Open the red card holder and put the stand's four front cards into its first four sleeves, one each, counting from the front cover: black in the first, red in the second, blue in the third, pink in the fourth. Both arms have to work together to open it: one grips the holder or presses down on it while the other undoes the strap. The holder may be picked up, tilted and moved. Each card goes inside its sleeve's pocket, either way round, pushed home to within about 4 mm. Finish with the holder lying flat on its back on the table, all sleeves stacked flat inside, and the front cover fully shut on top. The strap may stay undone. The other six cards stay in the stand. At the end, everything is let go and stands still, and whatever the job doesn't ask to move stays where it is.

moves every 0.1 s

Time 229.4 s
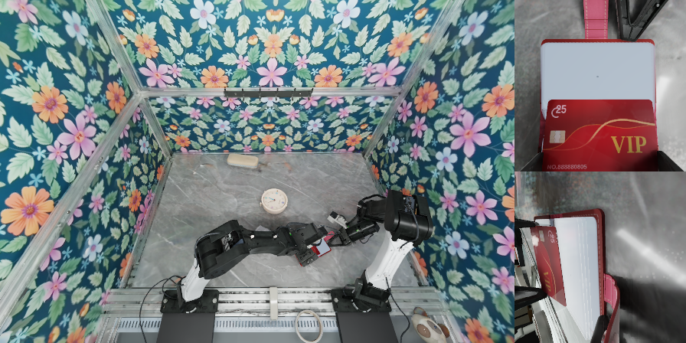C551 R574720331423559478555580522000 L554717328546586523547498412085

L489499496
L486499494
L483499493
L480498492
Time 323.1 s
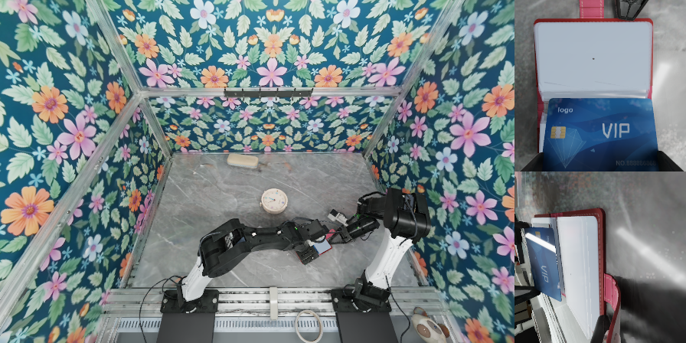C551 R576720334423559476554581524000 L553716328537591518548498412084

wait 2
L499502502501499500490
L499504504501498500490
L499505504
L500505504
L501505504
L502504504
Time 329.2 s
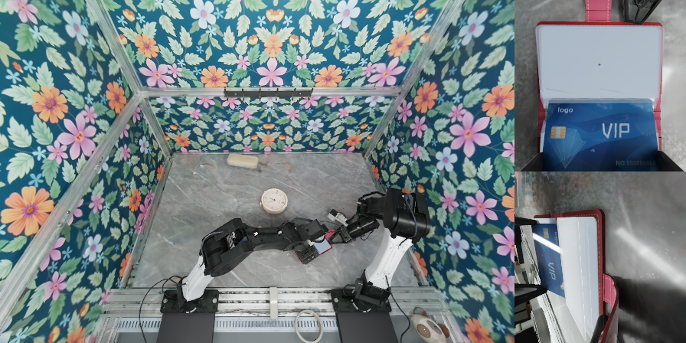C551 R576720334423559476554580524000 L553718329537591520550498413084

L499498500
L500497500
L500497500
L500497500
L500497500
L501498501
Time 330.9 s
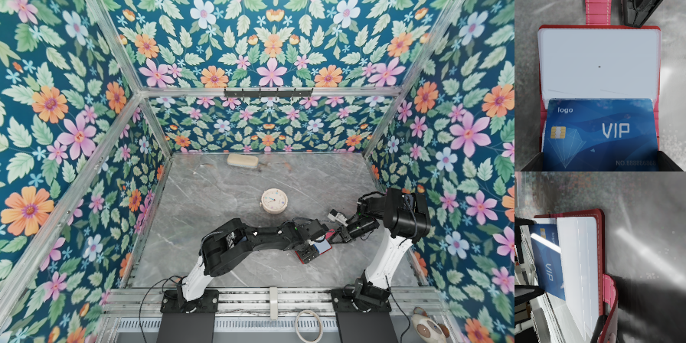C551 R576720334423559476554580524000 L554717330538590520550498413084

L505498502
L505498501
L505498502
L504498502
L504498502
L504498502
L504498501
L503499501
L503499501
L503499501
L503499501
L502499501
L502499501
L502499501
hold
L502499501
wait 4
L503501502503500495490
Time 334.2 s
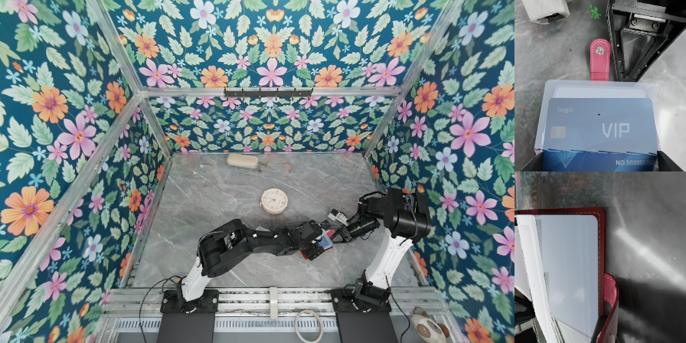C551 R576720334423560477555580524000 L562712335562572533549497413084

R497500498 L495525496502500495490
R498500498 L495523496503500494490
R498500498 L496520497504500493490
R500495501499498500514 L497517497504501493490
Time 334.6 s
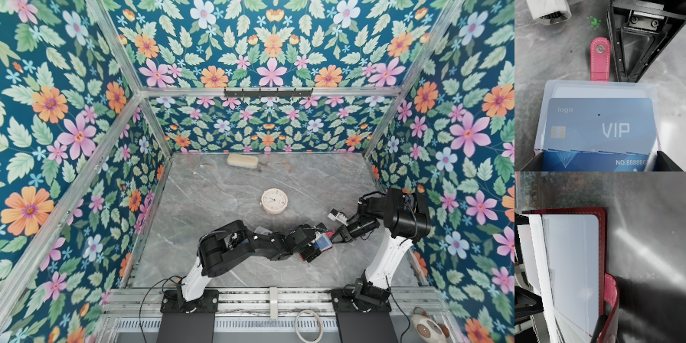C551 R576720334423559477555580524001 L561714334568564535549496413084

R502490504499497500509 L498516498504501493490
R504489506499497500507 L498515498503500495490
R505489506501498500506 L499515498504500495490
R502485502499500501507 L497517497503501496490
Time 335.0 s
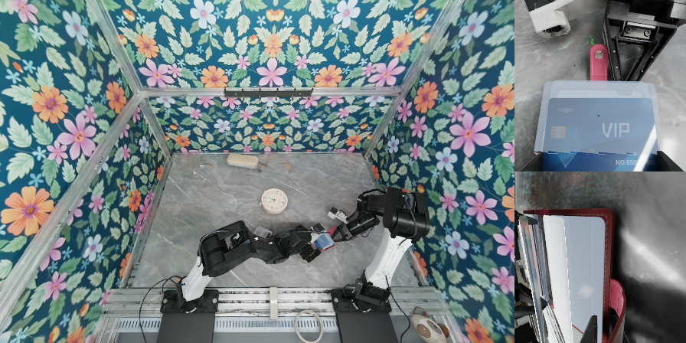C551 R577719335425561474555579527013 L562712335575554539549495413084

R500483500498501502505 L494522496502501498490
R500482500498501502509 L493523496
R500479501499501502509 L494522496
R500477501499501501505 L493523496499501505490
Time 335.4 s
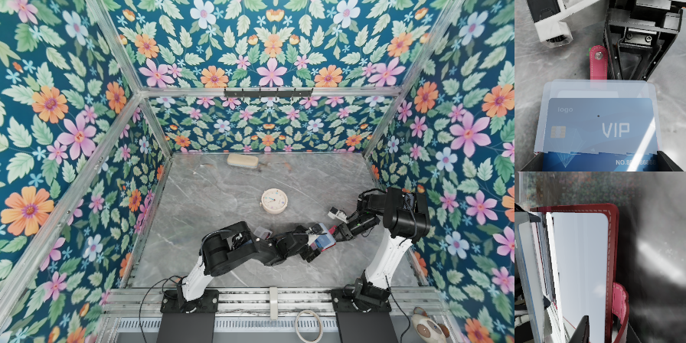C551 R577718335425560473554580526023 L562711335578548540549495413084

R500478502 L492526495499501506490
R499479502 L492527494498501507490
R498481501499502502500 L491526494498500507490
R498482501499503503500 L492520496498500506490
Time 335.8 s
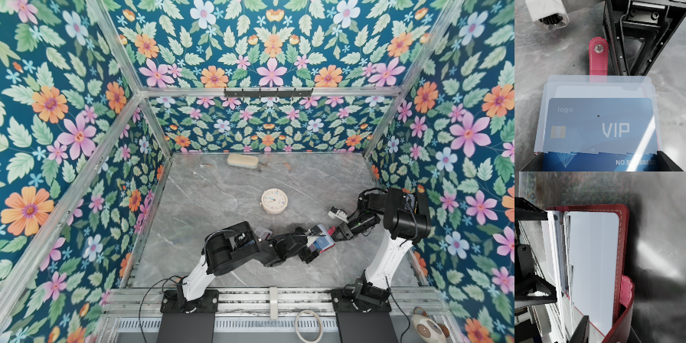C551 R577717335426561473555579528024 L561715334577550540549495413084

R498482502499503503500 L494512498499500504490
R498482501499503503500 L497507498499500503490
R498484502499503503500 L497506498
R498488501498502503500 L497506498
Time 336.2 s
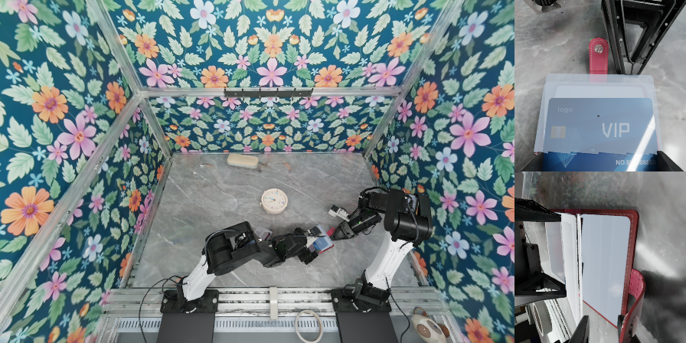C551 R577714336426562474555578529024 L561716334577550540548496413084

R496491498497502503500 L497506498
R497494498497502503500 L498505498
R498498500 L498505499
L499504499
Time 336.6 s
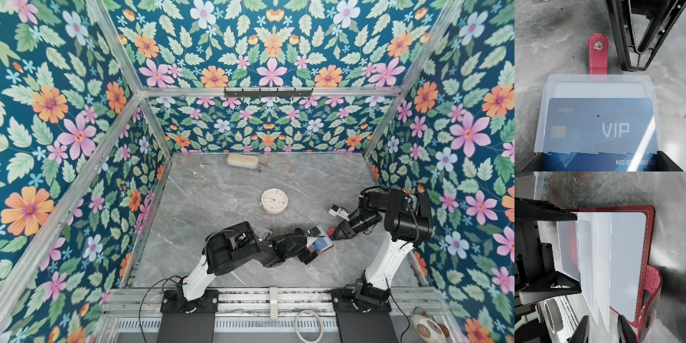C551 R576712335424559473553581525024 L561717334576551540549496413084

R500502502 L499503499
R501503502 L499503499
R501503501 L499502499
R501503501 L500502499
R501503501
R501503501
R501502501
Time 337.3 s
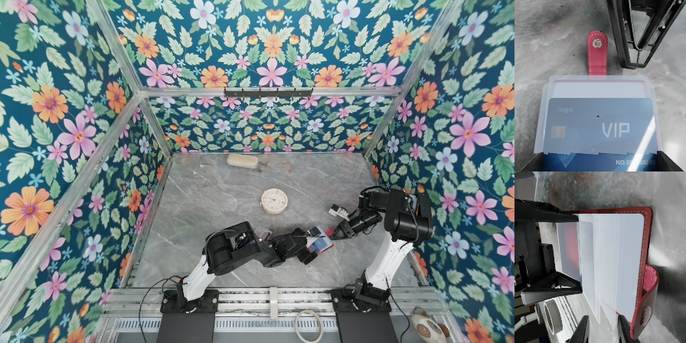C551 R576712335424559473553581526024 L560717334575552540549496413084

hold
hold
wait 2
R498500498
R495498497
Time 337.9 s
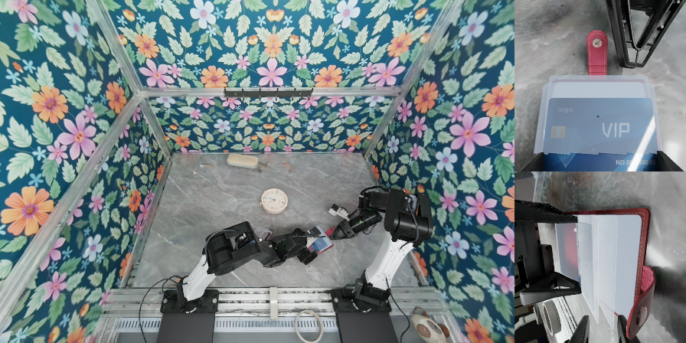C551 R576712335424559474554580526024 L560717334575552540549496413084

R492497496
R490496496
R487499495
R484503494
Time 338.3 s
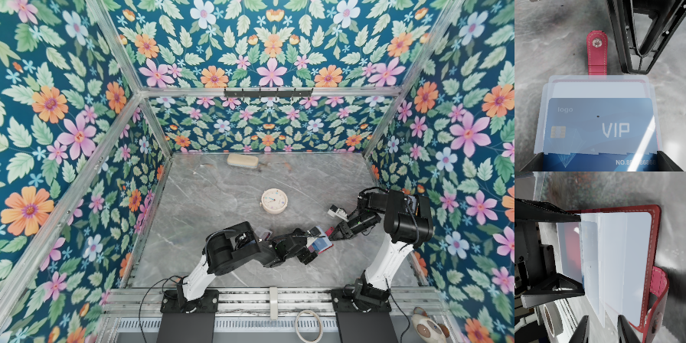C551 R574712334424559473554580525024 L560717334575552540549496413084

R484506494
R485506495
R490506500 L501500501499500502490
R495505502 L503500502498500505490
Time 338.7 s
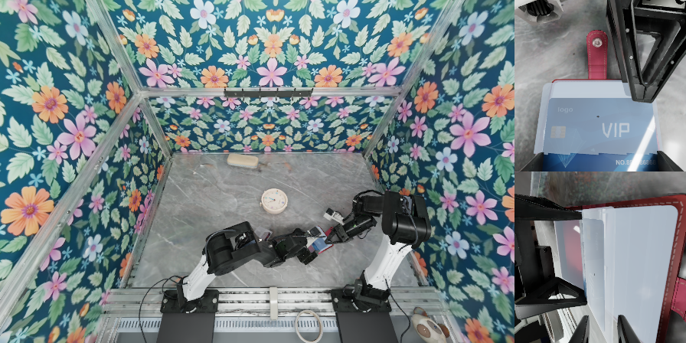C551 R571714332424559473554581524024 L560718334575553540549496413084

R498504504 L504500503497500507490
R499505503 L504500503496500507490
R501506503501500501493 L504500503496500507490
R502508503500500501493 L503499502495500508490
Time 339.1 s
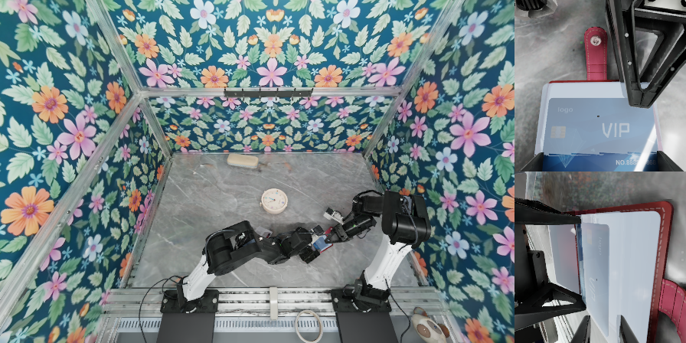C551 R571716333425561474555579527020 L562718335570560539550497414084

R500506501499499502495 L502499501496501506490
R500504500499499502495 L502499501496501506490
R501505501 L503499502496501506490
R501504501 L502500501497501505490
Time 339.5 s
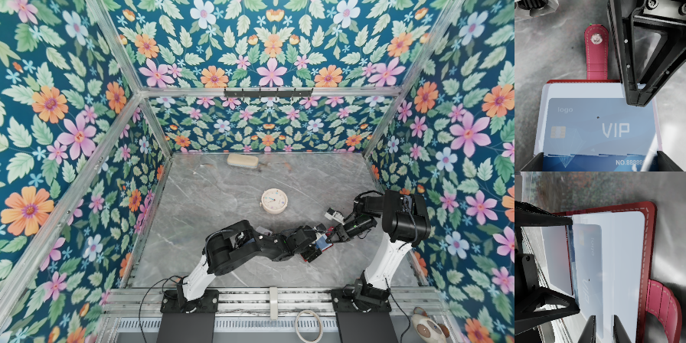C551 R572717334424561475555579526014 L563718336566565537551497414084

R499504500 L501501501498501503490
R499504500
R498504500
R498504500
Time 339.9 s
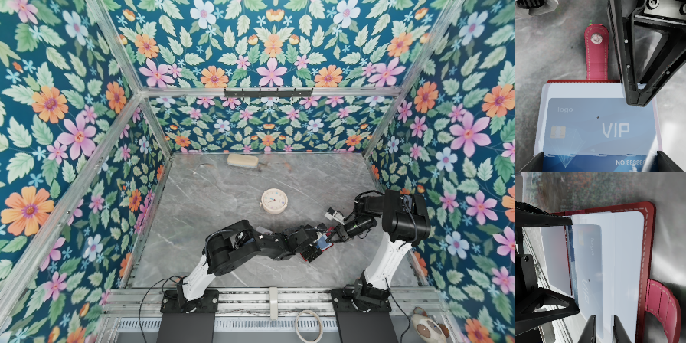C551 R573717334424560475555580526013 L563718336565566536551497414084

R498504500
R498504500
R499503500
R498503500
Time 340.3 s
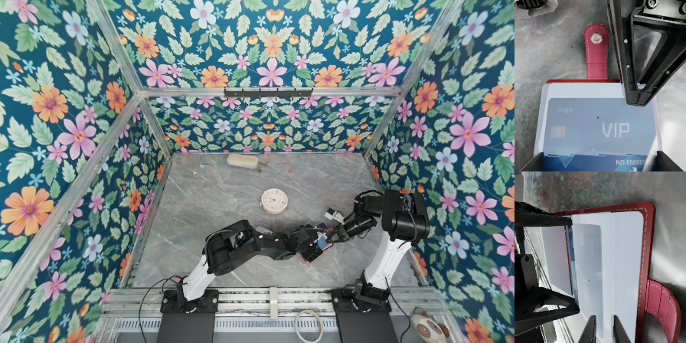C551 R573717334424560474554580525013 L563718336565567536551497414084

R498503500
R499503499
R499503500
R499503500
R499503500 L501501499500502500505
R499503500
R499503500 L501501498
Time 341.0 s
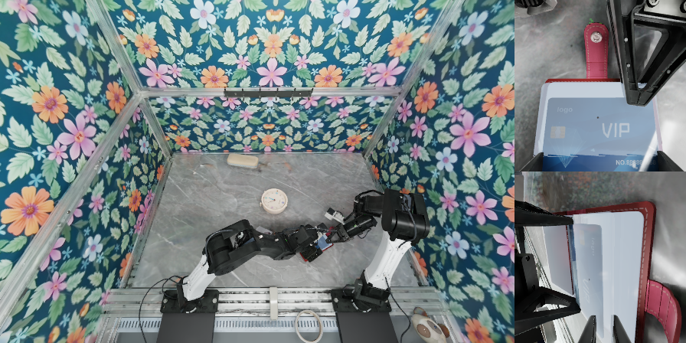C551 R573717334424559474554580525013 L563719336565567536551497414085

R499503500 L501500498
R499503500 L501499499
R499503500 L501499499500501500514
R499503500 L501499499500501500510
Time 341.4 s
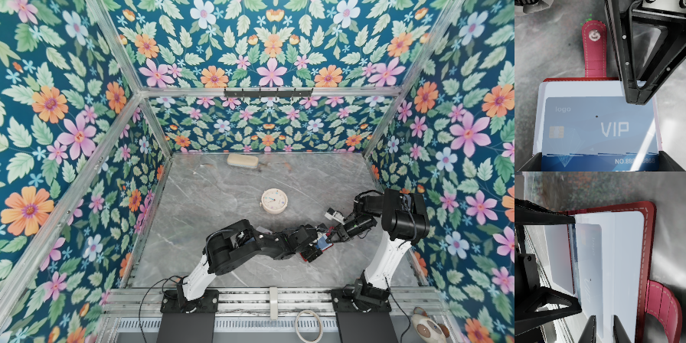C551 R573717334424559474554580525013 L563719335565568534549497413090

R499503500 L501498500500500499507
R499503499 L500497503
R499503499 L500497503500497499500
R499503499 L500497502500497499500
R499503500 L500491502498495498500
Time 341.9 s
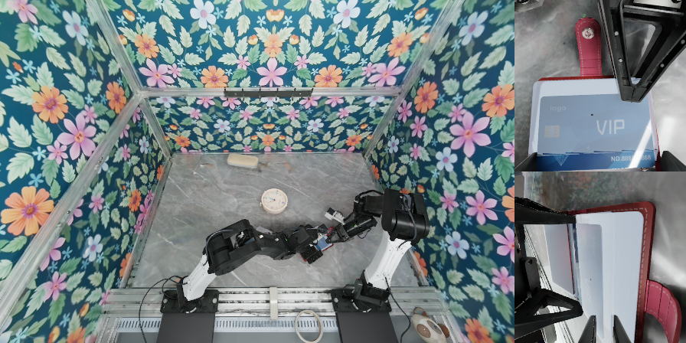C551 R573717334424559474554580525013 L563719335565568534548497412094

R499503499 L499486503495492498500
R499503499 L498482503494489498500
R499503499 L497478502493488498500
R499503499 L496478502490483497487
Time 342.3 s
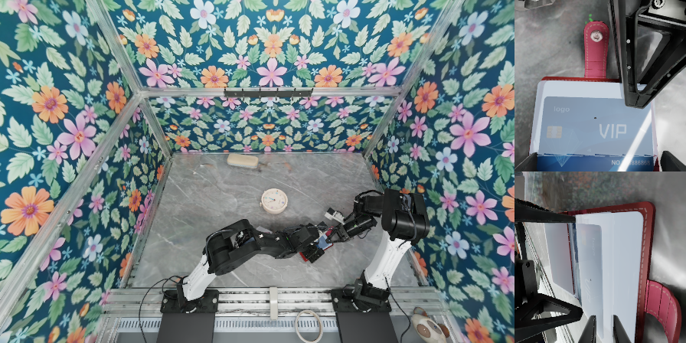C551 R572717334423559474554581525013 L563719336563570534554491416091

R499503499 L495478501487479497487
R500503499 L496478500485476496479
R501503499 L497478498483476495486
R502503499 L498478496483476494478
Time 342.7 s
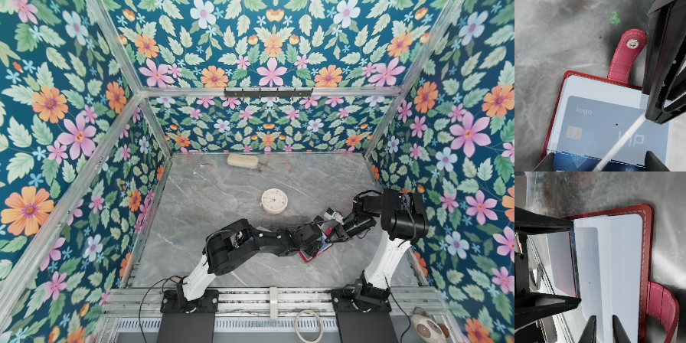C551 R572717334423558474553581525013 L561718339556574537571481432066

R502503500 L499478494482476494485
R502503500 L501478493482476493478
R503503500 L503478491482476492486
R503503501 L506479491483477492484
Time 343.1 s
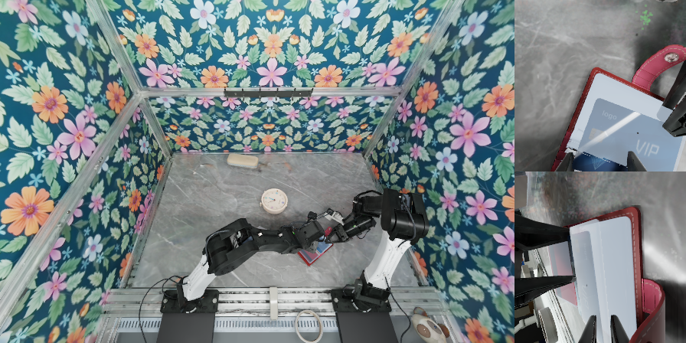C551 R572717333423558474553581525013 L558718340547580537585471456040

R503503501 L509478492484478491491
R503503501 L511479493485479491495
R503503501 L513481494486479490500
R503503501 L514482495487480490500
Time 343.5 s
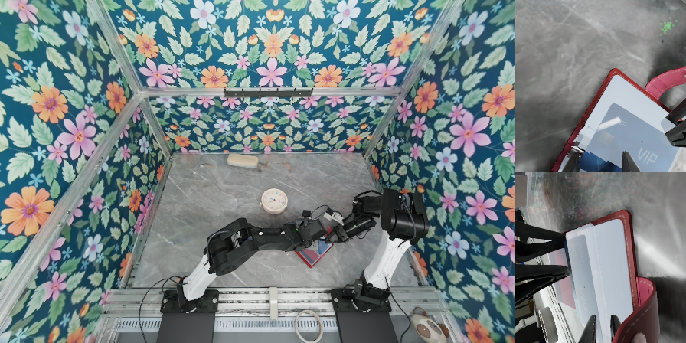C551 R572717333423558474553581525013 L556718340540585534592464481034

R502502501 L514483495487480490500
R502502502 L515484495486480490500
R502502502 L515485495486480490500
R502502502 L515486495486480489500
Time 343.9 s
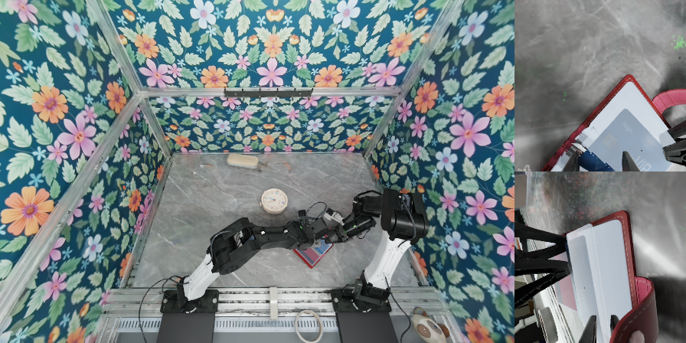C551 R572717333423558474553581525013 L555719340535588532592461505034

R501502501 L514487495485481489500
R501501501 L514487495485481489500
R501501501 L513488497485480490500
R502501501 L508491499485479493500
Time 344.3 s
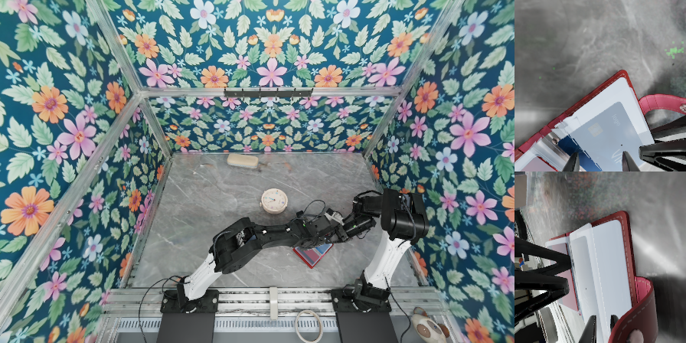C551 R572717333423558474553581525013 L559718339539589526585455527034

R502501501 L501497500485479496500
R501501501 L497500499489484499500
R501502501 L494499500493489500500
R501502502 L494497502497493501500
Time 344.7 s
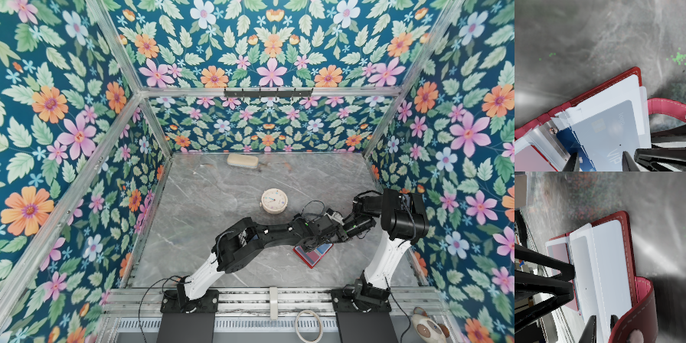C551 R572717333423558474553581525013 L559719337538590521580457542034

R502501501 L496495503499496500500
R502501501 L496494504500497500500
R502501501 L497494504
R501501501 L497494504
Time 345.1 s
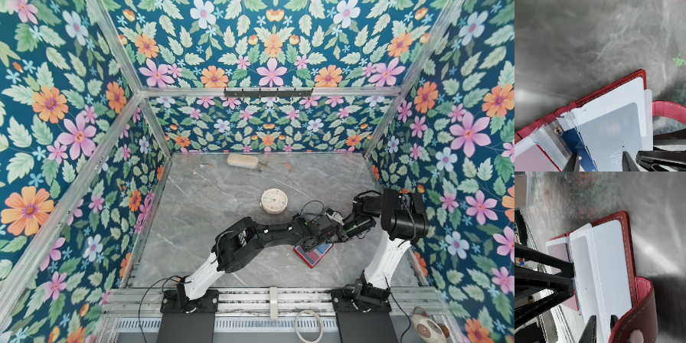C551 R572717333423558474553581525013 L558720337537591521579458545034

R501502501 L498494503
R501502502 L500493502
R501501502 L501493501
R501501501 L501493502
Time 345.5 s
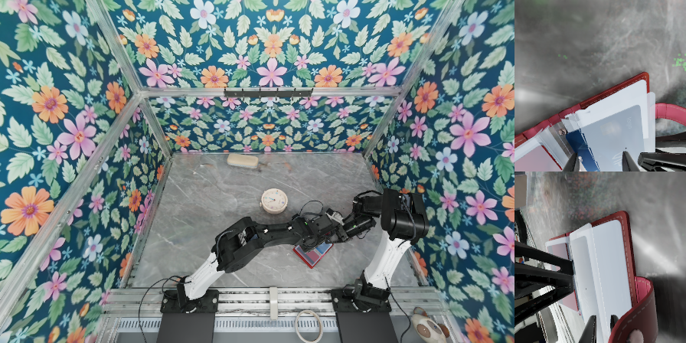C551 R572717333423558474553581525013 L558720337536591521579459545034

R502501501 L501494501
R502501501 L501494501
R502501501 L501494501
R501502501 L501494501
R501502502 L501494501
R501501501 L501494501
R501501501 L501495501
R502501501 L501498500
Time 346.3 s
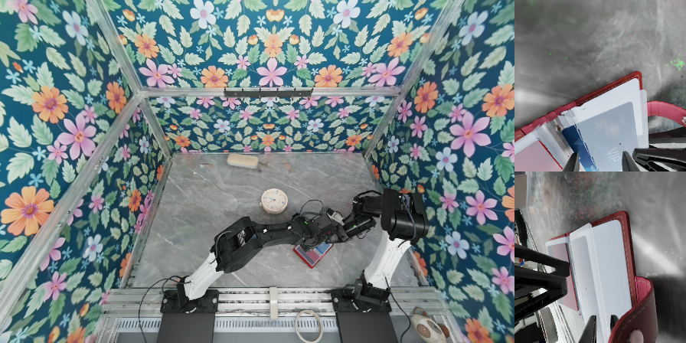C551 R572717333423558474553581525013 L558718338537590521578457545034

R502501501
R502501501
R501502501
R501502502 L500501498500495501500
R501501502 L501501497500490501500
R502501501 L501501496500486500500
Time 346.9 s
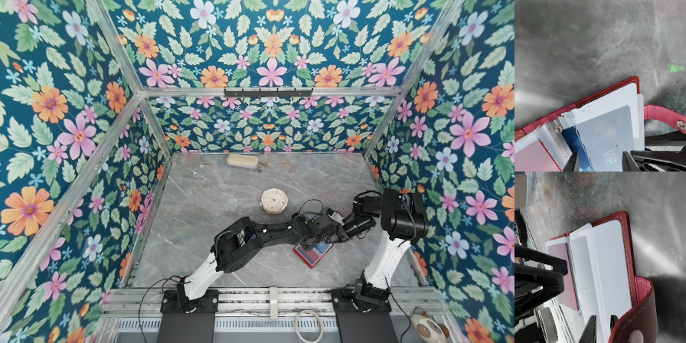C551 R572717333423558474553581525013 L558717339536590524575457549034

R502501501 L501502494500484500500
R502501501 L500505491499484501500
R501502502 L499506492499483501500
R501502501 L499509495499487502500
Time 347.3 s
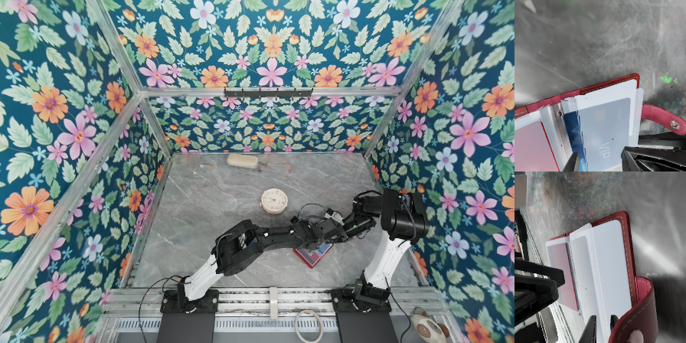C551 R572717333423558474553581525013 L558716337533590530567455560034

R501502502 L498514497499492502500
R501501501 L497517497499496503500
R501501501 L497520496499498504500
R502501501 L497522496499499504500
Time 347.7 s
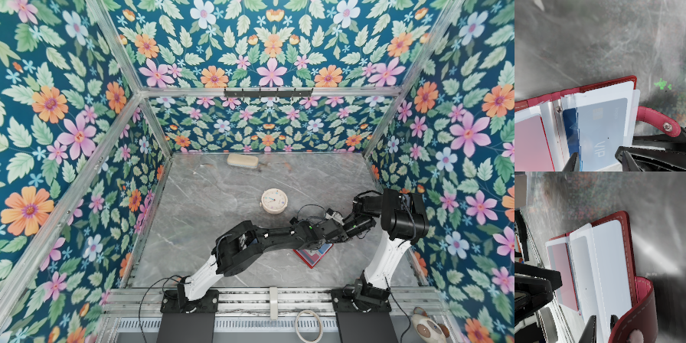C551 R572717333423558474553581525013 L558716337533589532563455563034

R502501501 L498523496499500504500
R502501501 L498525495499500504500
R501502501 L498525495499500504500
R501502502 L498525495499500504500
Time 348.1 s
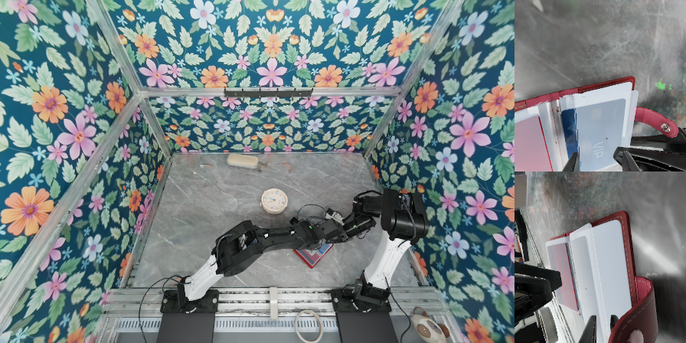C551 R572717333423558474553581525013 L558715337533589532562454563034

R501502501 L497525495498500504500
R502501501 L497525494498501504500
R502501501 L496524494498501504500
R501501501 L496518495499501504500
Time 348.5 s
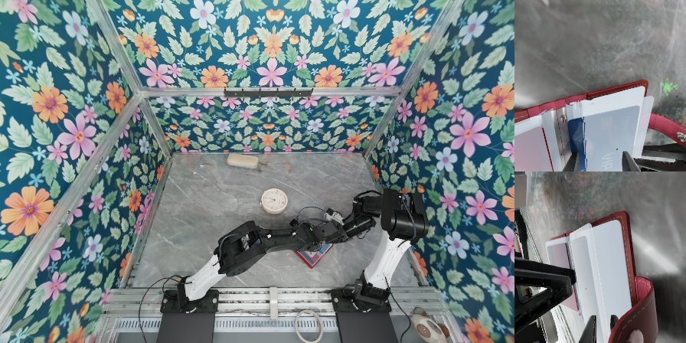C551 R572717333423558474553581525013 L558720337531590532563456563034

R501501501 L497510497
R501502501 L498505499
R502502501 L497505499
R502501501 L497504499
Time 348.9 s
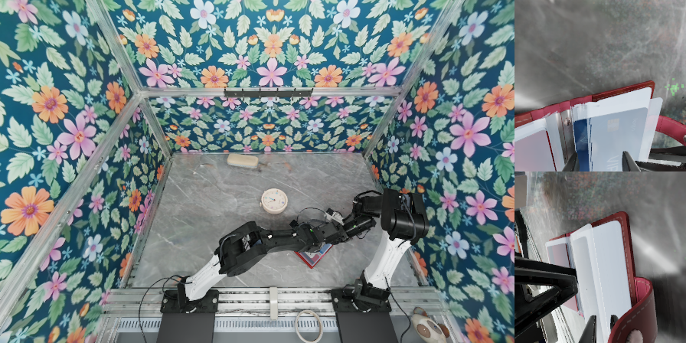C551 R572717333423558474553581525013 L558720336531590532564456563034

R502501501 L497504499
R501501501 L498504499
R501502501 L497504499
R501502501 L498504499
R502502501 L497503499
R502501501
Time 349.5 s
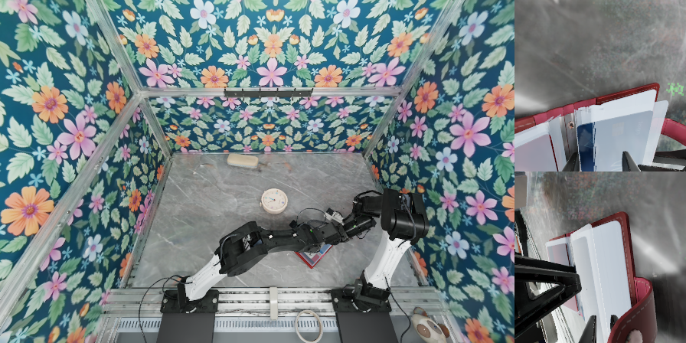C551 R572717333423558474553581525013 L558721336530590532564456563034

R502501501
R501501501 L501499501
R501502501 L504498503
R502502501 L506498504
R502502501 L508497506
R502501501 L509496506
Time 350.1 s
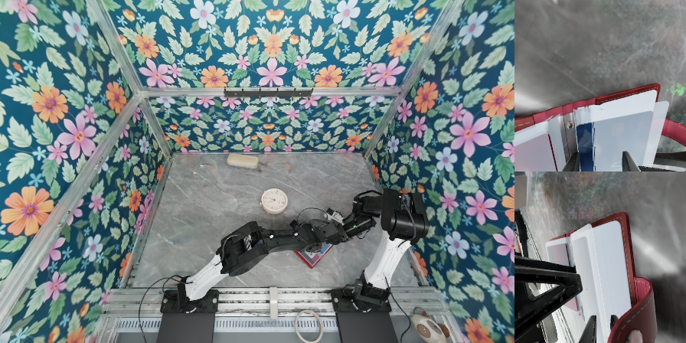C551 R572717333423558474553581525013 L558721336528591531565458564034

R501502501 L510496507
R501502501 L510496508
R502502501 L511495508
R502501501 L511495509500500497500
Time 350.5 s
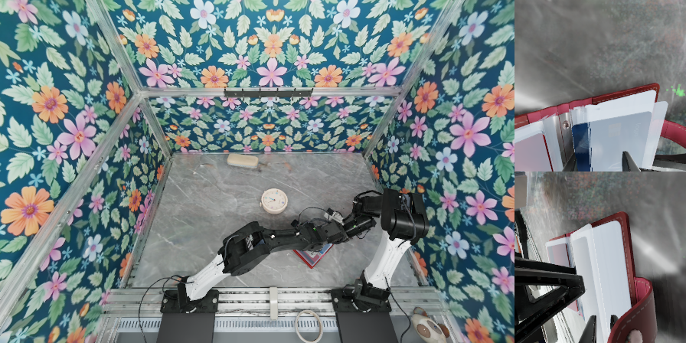C551 R572717333423558474553581525013 L559721337526592530566460564034

R502501501 L512495508501500496500
R501502501 L512494507501500496500
R501502501 L512494506501501495500
R502502501 L511494507501500495500
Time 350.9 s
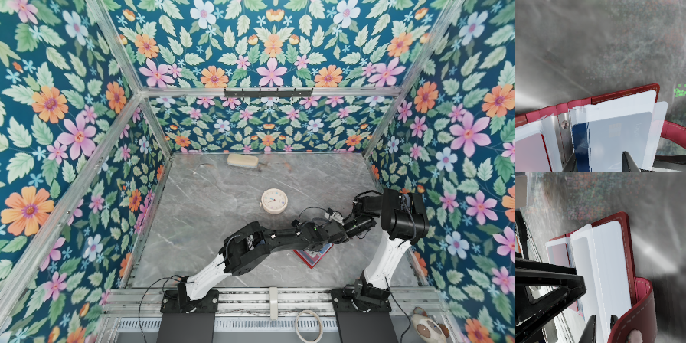C551 R572717333423558474553581525013 L559721337526592530566461564034

R502501501 L511494507501500495500
R502501501 L512494506501501495500
R501502501 L511494506501501495500
R501502501 L510494505501500495500
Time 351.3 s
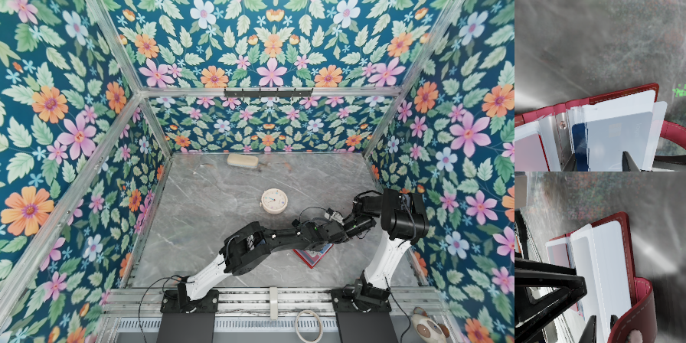C551 R572717333423558474553581525013 L559722337526592530566461564034

R501502501 L510494505501500495500
R502501501 L510494505501500495500
R502501501 L510494505502500495500
R502501501 L510494505502500495500
R501502501 L510494505502500495500
R501502501 L510494505502500495500
R502502501 L510494505502500495500
R502501501 L510494505502500495500
R502501501 L510494505502500495500
R501501501 L511493506502500494500
R501502501 L513492506502499494500
R502502501 L515491507503499493500
R502502501 L517490508503499492500
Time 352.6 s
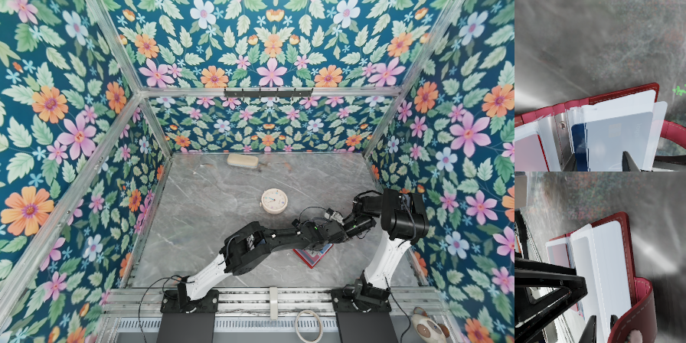C551 R572717333423558474553581525013 L559722337526592529567461564034

R502501501 L518489508503499491500
R501501501 L520488509504499490500
R501502501 L520488509504499490500
R502502501 L520488509504499490500
R502502501 L520488509504499490500
R502501501 L520488509504499490500
R501501501 L520488509504499490500
R501502501 L520488509504499490500
R502502501 L520488509504499490500
R502502501 L520488509504499490500
R502501501 L520488509504499490500
R501501501 L520488509504499490500
R501501501 L520488509504499490500
R502502501 L520488509504499490500
R502502501 L520488509504499490500
R502502501 L500500500500500500500
R501502501
R501501501
R501501501
R502501501
R502502501
R502502501
R501502501
R501502501
R502501501
R502501501 L500498500501500498500
R502501501 L500496499501500497500
R501502501 L500495498501499496500
R501502501 L499493498502499495500
R502502501 L502493500501499495500
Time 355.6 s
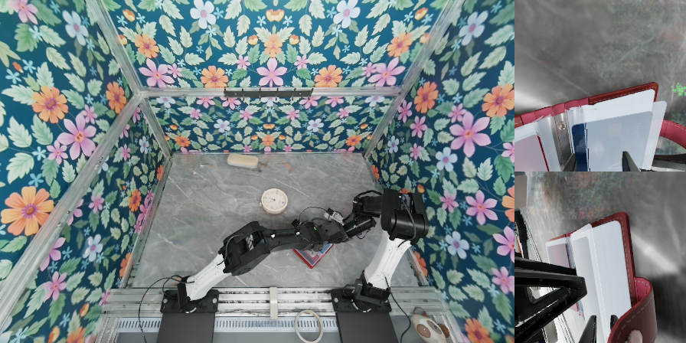C551 R572717333423558474553581525013 L559722337527591530566460563034

R502501501 L504492502501499496500
R502501501 L504493502
R501502501 L506492503
R501502501 L507492504
R502502501 L508492505501499497500
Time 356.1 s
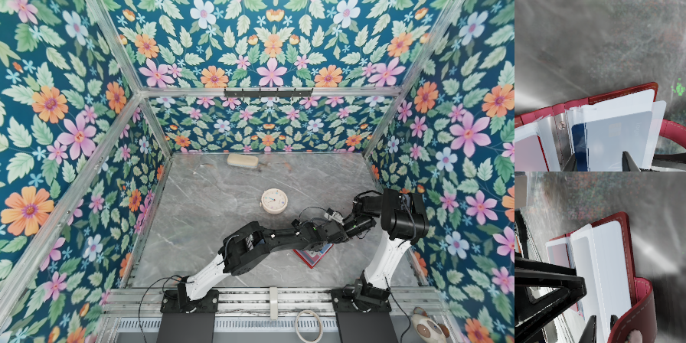C551 R572717333423558474553581525013 L559722337527591530566460563034

R502501501 L510491506501499497500
R502501501 L509491506501499497500
R501501501 L509491505501499496500
R501502501 L509491505502499495500
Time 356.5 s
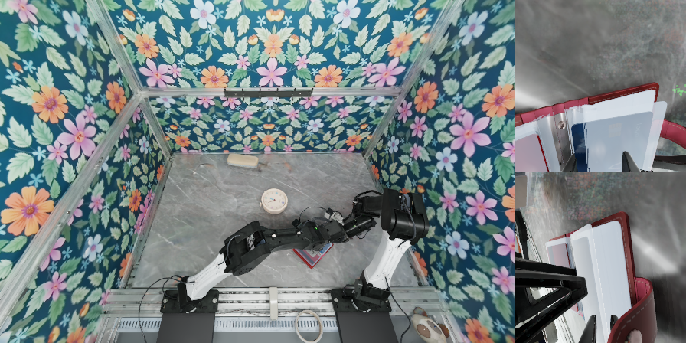C551 R572717333423558474553581525013 L559722337526592529567461564034

R502502501 L509491505502499495500
R502502501 L509491506502499495500
R502501501 L509491506502499495500
R501501501 L509491505502499495500
R501502501 L509491505502499495500
R502502501 L509491505502499495500
R502502501 L509491505502499495500
R502501501 L509491505502499495500
R501501501 L509491505502499495500
R501501501 L509491505502499495500
R502502501 L510490506502499495500
R502502501 L510489506502499494500
R502502501 L510488506502499495500
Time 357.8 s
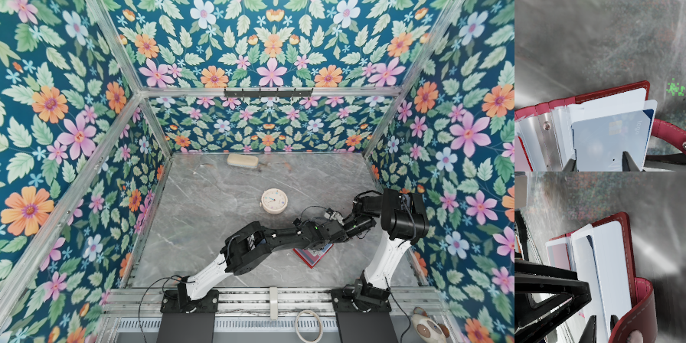C551 R572717333423558474553581525013 L561721338528591530565459563034

R501502501 L504488503
R501502501 L504487502
R502501501 L504487503
R502501501 L504487502501500497500
